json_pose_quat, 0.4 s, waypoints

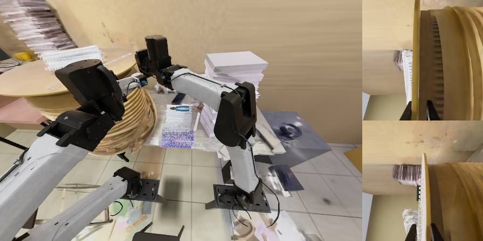R 443 238 407, 67 74 0, 1 0 -100, 17. L 268 284 400, 85 53 -1, -1 0 -100, 16. Camera -66 -4 566, 66 8 -74, 7 -100 -3
{"right": {"position": [0.443, 0.238, 0.407], "rotation": [0.661, -0.660, 0.251, -0.254], "gripper": 0.017}, "left": {"position": [0.268, 0.284, 0.400], "rotation": [0.616, -0.620, 0.348, -0.339], "gripper": 0.016}}

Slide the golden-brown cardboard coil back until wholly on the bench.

{"right": {"position": [0.444, 0.247, 0.403], "rotation": [0.664, -0.657, 0.255, -0.250], "gripper": 0.010}, "left": {"position": [0.272, 0.286, 0.404], "rotation": [0.614, -0.615, 0.352, -0.347], "gripper": 0.010}}
